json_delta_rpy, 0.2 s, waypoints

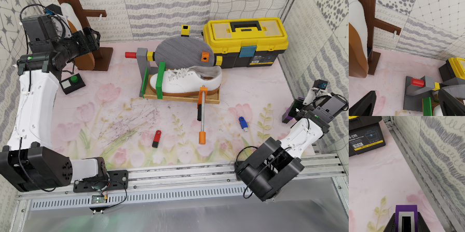R 208 -472 126, 75 -30 -60, -40 -91 -5, 24. L 386 285 343, 86 -24 -45, -6 -93 37, 85. Camera -192 26 833, 48 -2 -88, -7 -100 -2

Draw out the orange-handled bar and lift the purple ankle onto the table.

{"right": {"position": {"x": 4.5, "y": -11.4, "z": 6.5}, "rotation": {"roll": -4.0, "pitch": -2.9, "yaw": -0.8}, "grip": 0.00}, "left": {"position": {"x": 14.4, "y": 19.4, "z": 18.2}, "rotation": {"roll": 4.1, "pitch": -3.8, "yaw": -3.3}, "grip": 1.00}}
